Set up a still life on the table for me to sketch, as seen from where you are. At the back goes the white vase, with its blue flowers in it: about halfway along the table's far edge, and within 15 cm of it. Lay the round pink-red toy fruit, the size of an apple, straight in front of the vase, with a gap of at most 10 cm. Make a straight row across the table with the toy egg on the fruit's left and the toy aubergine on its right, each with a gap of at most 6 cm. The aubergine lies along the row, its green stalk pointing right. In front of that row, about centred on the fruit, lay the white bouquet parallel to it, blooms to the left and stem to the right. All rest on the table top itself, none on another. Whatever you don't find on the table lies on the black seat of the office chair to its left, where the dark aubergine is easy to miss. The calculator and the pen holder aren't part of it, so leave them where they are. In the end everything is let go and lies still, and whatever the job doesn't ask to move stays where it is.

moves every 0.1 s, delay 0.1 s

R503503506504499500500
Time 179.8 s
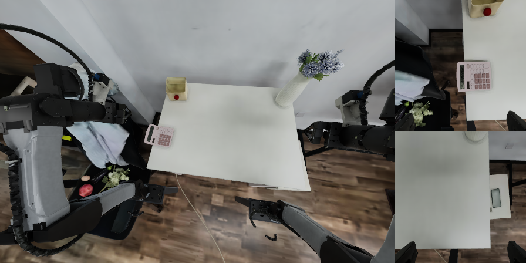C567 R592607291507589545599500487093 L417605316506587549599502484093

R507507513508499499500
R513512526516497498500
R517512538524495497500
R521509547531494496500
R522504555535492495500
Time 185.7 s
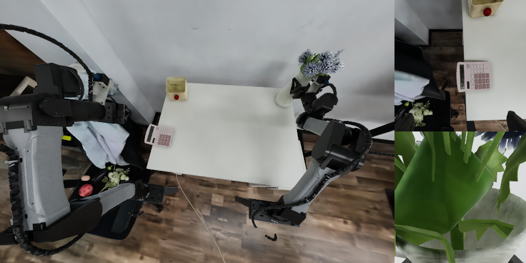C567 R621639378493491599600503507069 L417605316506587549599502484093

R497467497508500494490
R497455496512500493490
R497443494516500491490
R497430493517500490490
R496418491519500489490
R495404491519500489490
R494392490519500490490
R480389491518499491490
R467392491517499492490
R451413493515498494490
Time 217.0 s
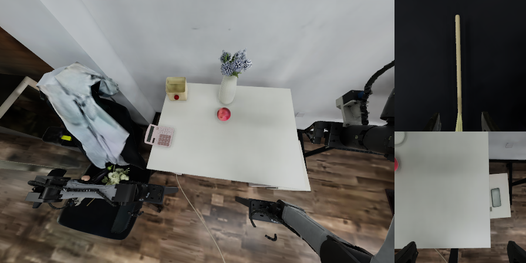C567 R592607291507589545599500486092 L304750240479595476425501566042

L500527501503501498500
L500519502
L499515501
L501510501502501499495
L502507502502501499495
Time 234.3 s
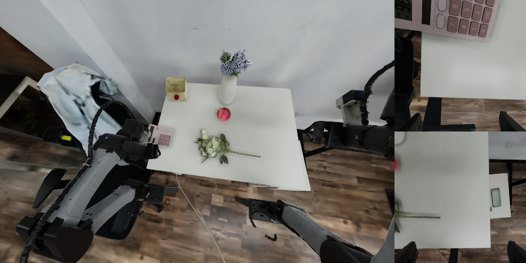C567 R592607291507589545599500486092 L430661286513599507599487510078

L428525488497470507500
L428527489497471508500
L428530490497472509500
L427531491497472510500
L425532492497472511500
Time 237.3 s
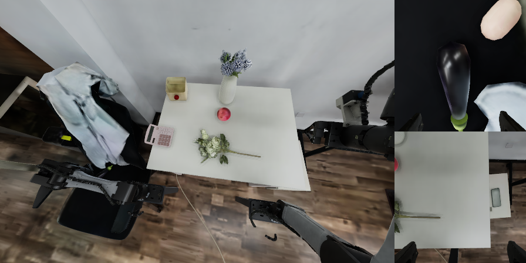C567 R592607291507589545599500486092 L296741272482598497433490574078

L500501490498497500500
L499501490498498500500
L500501490498498499500
L500501490498498499500
L500501490498498499500
L500501490497498499500
L499508489497497499500
L499514488498496499500
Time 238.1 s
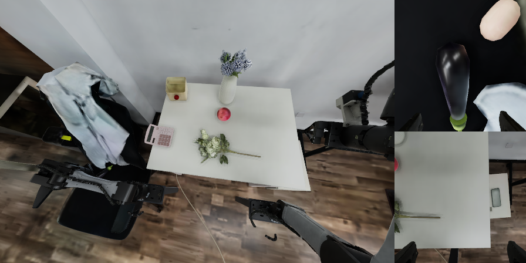C567 R592607291507589545599500486092 L296741272481598497433490573078

L498527487497495499500
L499538486497495498500
L499541486497496499500
L500537486497496499500
L499526487497497499500
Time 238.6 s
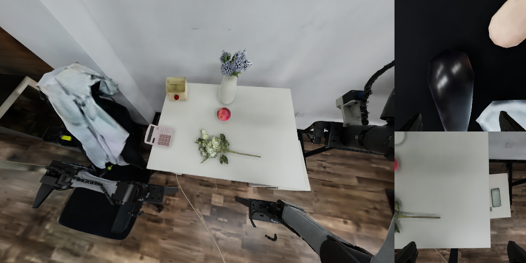C567 R592607291507589545599500486092 L295752271482598496431490572078

L495518488497497500500
L495509488497497500460
L499505488497497500460
L502504487497497499460
L503504487497497498460
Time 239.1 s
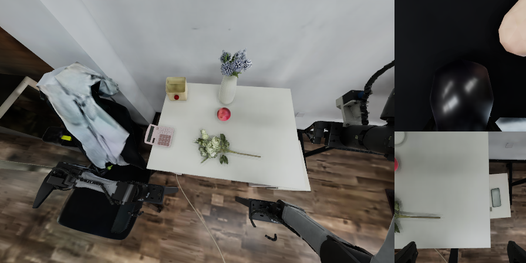C567 R592607291507589545599500486092 L294757271481598497431489572043

L503504487497497499460
L503504487497497499460
L502495481497498499490
L502486475497498498490
L512465473496500496490
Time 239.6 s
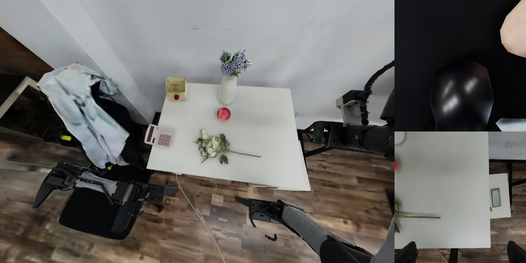C567 R592607291507589545599500486092 L294758271481598497431489571043

L520444475496503494490
L530429487495507493490
L530421500495511495490
L536423508494513494490
L546430513493515491490
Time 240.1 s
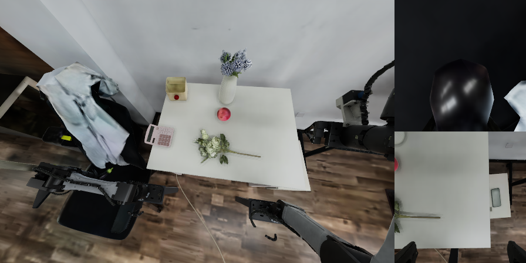C567 R592607291507589545599500486092 L308740265492599494433499574043

L555436515491515489490
L560439512490514488490
L562439509490513489490
L562439508491512491490
L564440507492512494490
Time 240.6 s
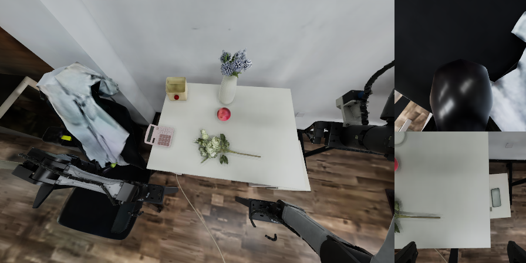C567 R592607291507589545599500486092 L329717274502599489449511585043

L564441508493511495490
L565443508495510497490
L564444508496509499490
L566446507498508500490
L567447508499508500490
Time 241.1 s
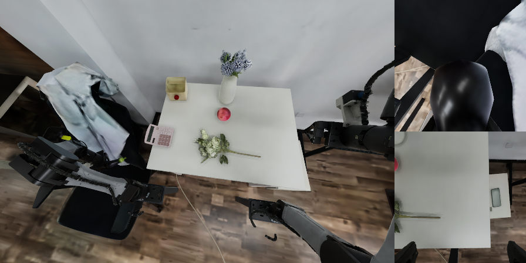C567 R592607291507589545599500486092 L354696282503599486465514593043

L568449509501507501490
L569451508502506501490
L571453507502505500490
L571455507502505500490
L572458508502505500490
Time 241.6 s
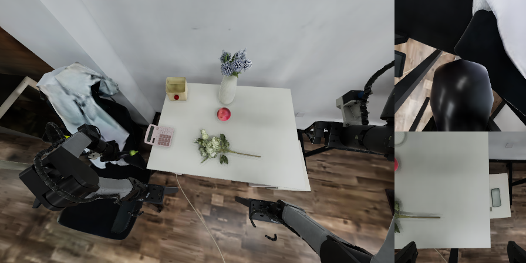C567 R592607291507589545599500486092 L380676291496600495481504598043

L572461508501504500490
L571465510500504501490
L567466516501503502490
L563469524502503503490
L560473528503503504490
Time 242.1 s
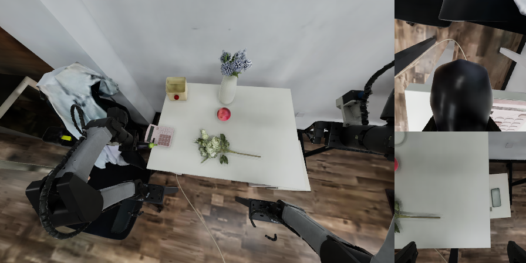C567 R592607291507589545599500486092 L411662302495600503500497600043

L556483534501504505490
L553491538501505507490
L548499544501506508490
L546503549502507508490
L544507553503508507490
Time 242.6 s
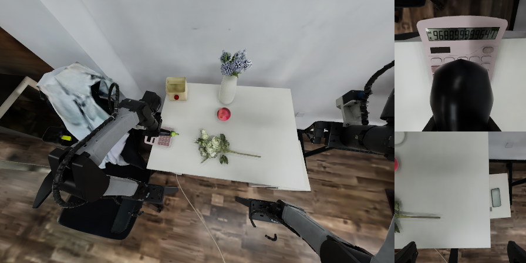C567 R592607291507589545599500486092 L439658318494600507516494599043

L544510555503510507490
L544515554504511507490
L544519553504512507490
L536530544503511507490
L528539538502511507490
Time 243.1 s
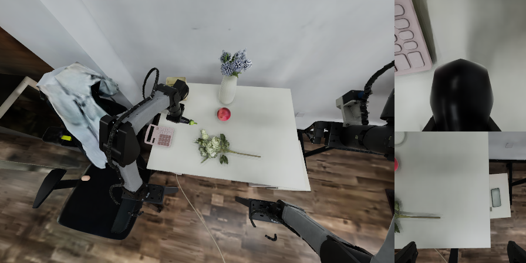C567 R592607291507589545599500486092 L462666340492599512531491595043

L511538522501507507490
L500533513502504506490
L494520507503502505490
L492515505503502504490
L492511503502501504490
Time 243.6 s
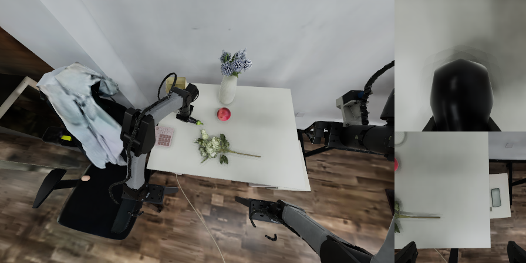C567 R592607291507589545599500486092 L469680347491599513537491593043

L492508501501501504490
L491505500500501505490
L491504499499501505490
L490504498499501505490
L490504498499501505490
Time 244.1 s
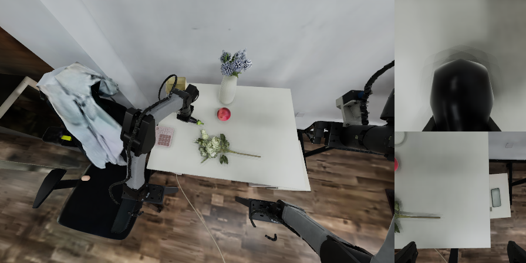C567 R592607291507589545599500486092 L470681348491598515537489592043

L490504498499501505490
L490504498499501505490
L490504498499501505490
L491504498498501505490
L492503497498500504490
L493503497498500504490
L494503497498500503490
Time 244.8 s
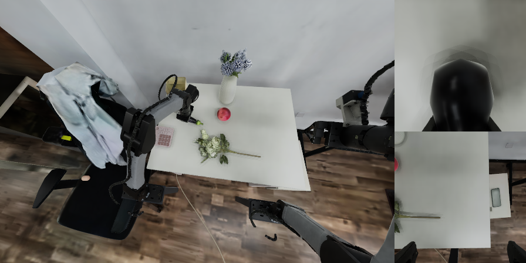C567 R592607291507589545599500486092 L469681348490598516538489592043

L494503497498500503490
L494503497498500503490
L494503497498500503490
L494503497498500503490
L494503497498500503490
L494503497498500503490
L494503497498500503490
L495503497498500503490
L495503497498500503490
L496503497498500503490
L496503497
L496503497
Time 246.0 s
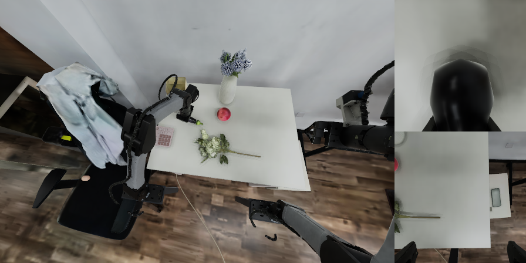C567 R592607291507589545599500486092 L469681348489598515538490592043

L495503497
L496503497
L496503497
L496503497
L496503497
L496503497499500502537
L496503497499500502537
L497503497499500501532
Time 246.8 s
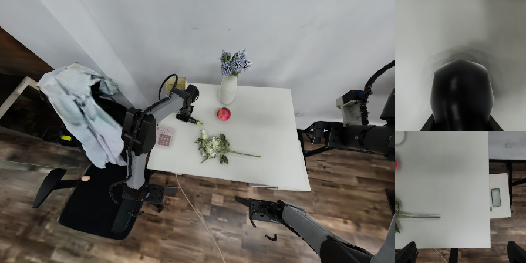C567 R592607291507589545599500486092 L468682348487598514538492592061

L502498500
L505494503503500496500
L506494504503500496500
L506494504503500496500
R490505505501496500500 L506483503503500496500
R480509510501493500500 L507473501503500496500
R461518519502486500495 L502457495503499496500
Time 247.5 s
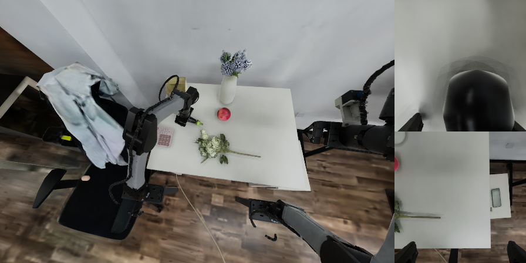C567 R591608292505589545599500488092 L466684346483598511539496592078

R448522526503483500495 L499441491505499496500
R440525532505481500492 L483434478507497496500
R438525537506481500495 L468434465509496497500
R438525540507482500492 L453446452508494498500
R437526543506482501494 L448458452508494499500
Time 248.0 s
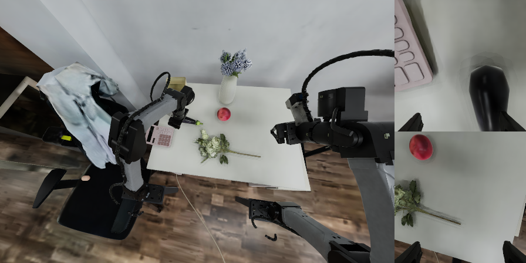C567 R567619300491589544598501518083 L457670335479597510539499592078

R436527543506482501500 L445467455508493499493
R435526543506482501500 L447471457509494500493
R432525541506481501500 L446476459510494500492
R431525540506480501500 L445481459509495500495
R430523540506479501500 L441490462508494501500
